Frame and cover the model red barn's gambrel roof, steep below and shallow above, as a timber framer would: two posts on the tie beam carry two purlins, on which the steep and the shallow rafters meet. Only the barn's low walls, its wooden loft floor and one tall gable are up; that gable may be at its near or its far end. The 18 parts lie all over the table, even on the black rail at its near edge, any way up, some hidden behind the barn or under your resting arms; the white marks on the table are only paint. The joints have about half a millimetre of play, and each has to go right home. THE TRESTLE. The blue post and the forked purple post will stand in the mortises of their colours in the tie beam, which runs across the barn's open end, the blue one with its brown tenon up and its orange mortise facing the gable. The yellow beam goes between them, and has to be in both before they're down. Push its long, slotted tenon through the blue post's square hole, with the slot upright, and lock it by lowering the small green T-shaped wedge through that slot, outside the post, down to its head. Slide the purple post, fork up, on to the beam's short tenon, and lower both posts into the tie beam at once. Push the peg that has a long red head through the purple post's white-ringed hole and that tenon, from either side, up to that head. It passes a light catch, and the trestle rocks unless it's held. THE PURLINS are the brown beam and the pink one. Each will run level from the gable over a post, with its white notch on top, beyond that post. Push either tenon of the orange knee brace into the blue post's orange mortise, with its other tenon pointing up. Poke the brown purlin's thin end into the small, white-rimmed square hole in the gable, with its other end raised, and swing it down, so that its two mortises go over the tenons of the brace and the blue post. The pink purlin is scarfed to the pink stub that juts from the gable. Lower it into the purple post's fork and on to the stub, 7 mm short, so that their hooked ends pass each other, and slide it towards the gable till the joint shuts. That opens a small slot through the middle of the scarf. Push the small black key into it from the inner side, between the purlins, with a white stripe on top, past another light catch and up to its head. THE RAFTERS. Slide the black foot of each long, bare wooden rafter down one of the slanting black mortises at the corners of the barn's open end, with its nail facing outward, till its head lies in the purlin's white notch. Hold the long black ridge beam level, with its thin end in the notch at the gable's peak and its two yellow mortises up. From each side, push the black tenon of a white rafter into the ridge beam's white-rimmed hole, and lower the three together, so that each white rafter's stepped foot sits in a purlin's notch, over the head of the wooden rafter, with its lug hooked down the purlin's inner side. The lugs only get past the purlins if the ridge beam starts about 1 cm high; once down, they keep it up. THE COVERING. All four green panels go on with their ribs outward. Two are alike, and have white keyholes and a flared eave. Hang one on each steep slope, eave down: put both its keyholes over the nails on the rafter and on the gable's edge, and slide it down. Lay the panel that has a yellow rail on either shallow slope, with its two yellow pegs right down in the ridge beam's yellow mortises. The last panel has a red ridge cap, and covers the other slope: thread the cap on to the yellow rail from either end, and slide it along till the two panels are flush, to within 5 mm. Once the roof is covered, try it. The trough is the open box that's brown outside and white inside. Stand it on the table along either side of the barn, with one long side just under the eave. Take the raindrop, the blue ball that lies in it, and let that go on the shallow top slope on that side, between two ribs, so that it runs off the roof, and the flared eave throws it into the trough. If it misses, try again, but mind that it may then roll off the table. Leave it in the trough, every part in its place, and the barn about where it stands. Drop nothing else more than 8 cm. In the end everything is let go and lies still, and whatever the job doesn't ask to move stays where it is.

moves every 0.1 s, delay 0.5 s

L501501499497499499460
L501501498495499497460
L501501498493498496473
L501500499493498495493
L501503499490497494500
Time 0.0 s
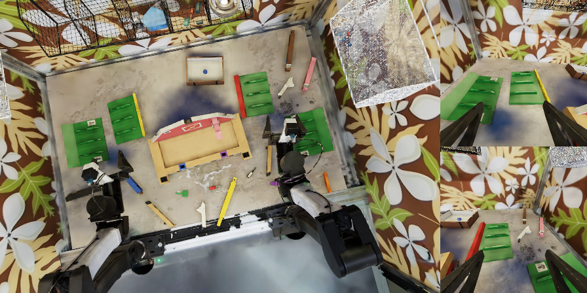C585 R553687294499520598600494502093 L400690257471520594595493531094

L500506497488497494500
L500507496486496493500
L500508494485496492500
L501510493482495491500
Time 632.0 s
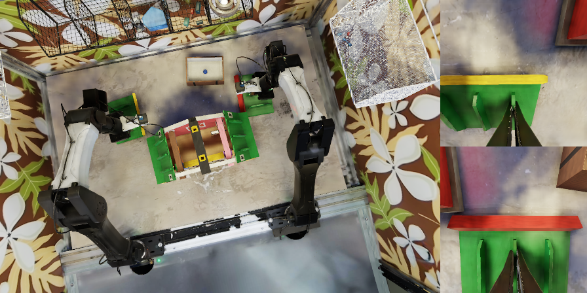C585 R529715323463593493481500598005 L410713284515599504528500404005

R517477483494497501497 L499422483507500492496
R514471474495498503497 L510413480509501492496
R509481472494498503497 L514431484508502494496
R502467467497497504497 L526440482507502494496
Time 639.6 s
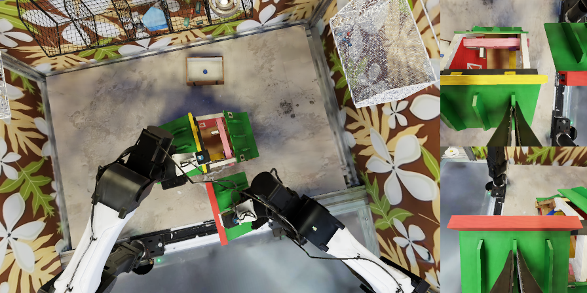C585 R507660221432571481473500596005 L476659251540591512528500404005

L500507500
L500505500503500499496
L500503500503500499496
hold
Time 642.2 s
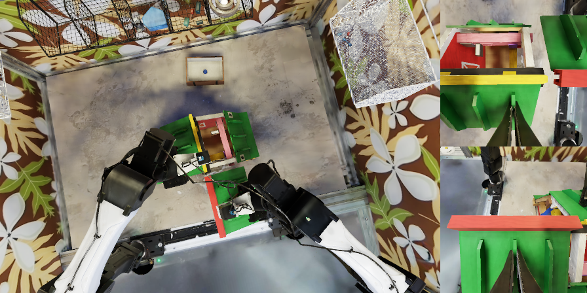C585 R506662225433572481474500596005 L475664251540591513528501404005

R497501500499498502497
R497501500499498502497
R497502501
R497502501
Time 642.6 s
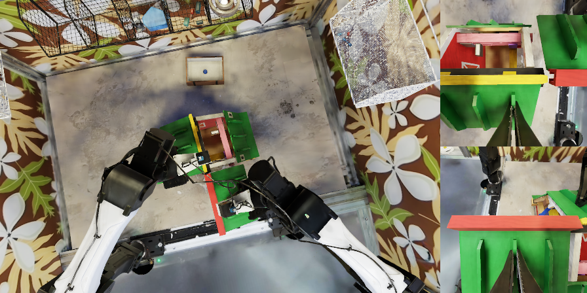C585 R506662227433572482474500596005 L475664251540591513528501404005

R498502501
R499502500
R500502499
R500503499
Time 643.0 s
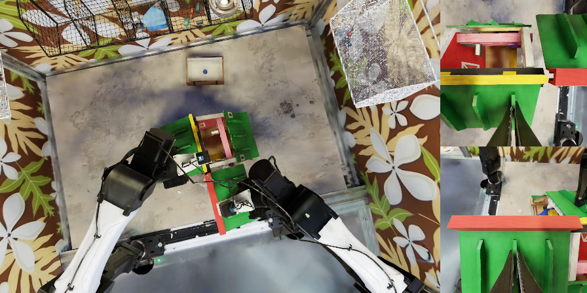C585 R506662227433572482473499596005 L475664251540591513528501404005

R501503499
R501503499
R501503499
R501502500
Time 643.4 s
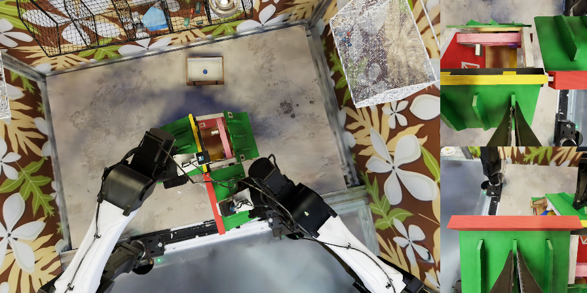C585 R505661227432570481472499596005 L475664251540591513528501404005

hold
hold
hold
hold
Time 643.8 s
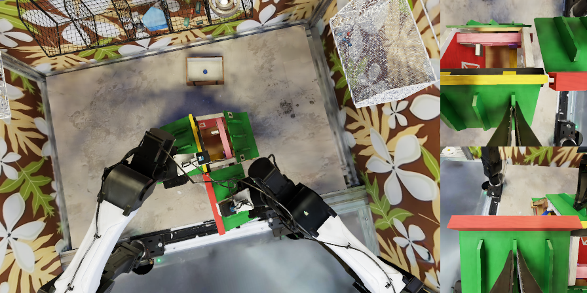C585 R505662227432570480472499596005 L475664251540591513528501404005

R500500501
R500500502
R500500502
R500499502
R499498502
R499498502
R499498503
R499498503
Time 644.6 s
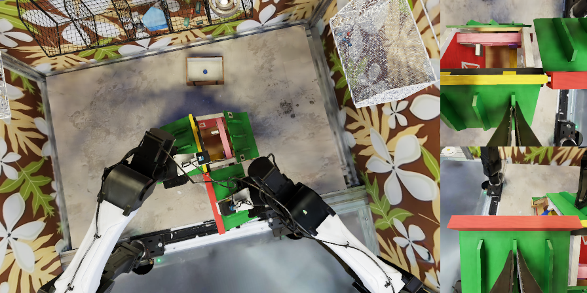C585 R505662227432571480472500596005 L475664251540591513528501404005

R498498504
R498498505
R500500500
R500500500500500500497
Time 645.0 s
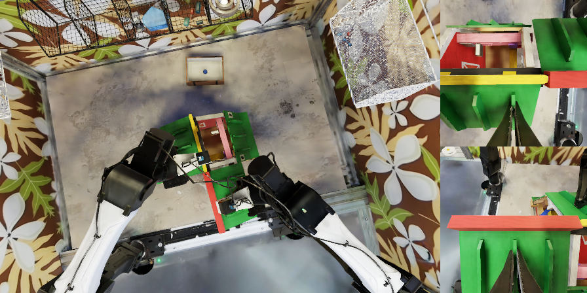C585 R505663228432571480472500596005 L475664251540591513528501404005

hold
hold
R499499499
R499498499501501500497
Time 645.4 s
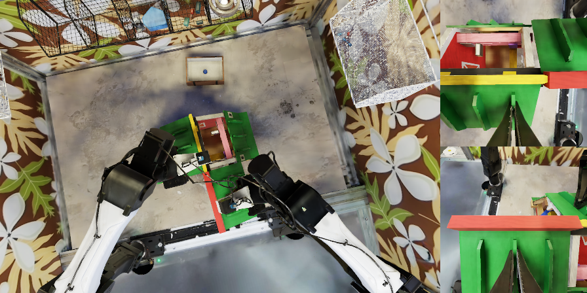C585 R505663228432570479471500596005 L475664251540591513528501404005

R499498499
R499497500
R499497501
R499497501
R499496502
R499496502
R499496503
R499496503
R499496504
R499497505
R499496505
R498496504
R498496504
R498496504
R498496504
R498497503
R498497503
R498497504
R498497504
R498498504
R498498503
